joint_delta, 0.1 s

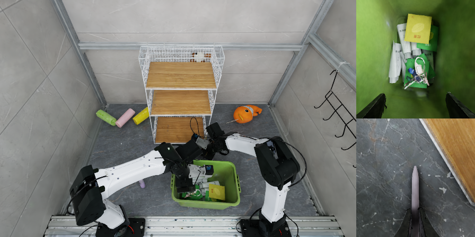R joints 28 111 67 -24 -16 -28, 350 -64 20, 18 42 -89, 87 -50 -5, 9. L joints -57 87 71 -57 11 30, 150 11 152, -1 -36 -93, -100 -1 1, 80. Camera -129 59 883, 65 1 -76, 1 -100 0

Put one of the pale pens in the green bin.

R500470511507496502491 L501500503496502501500
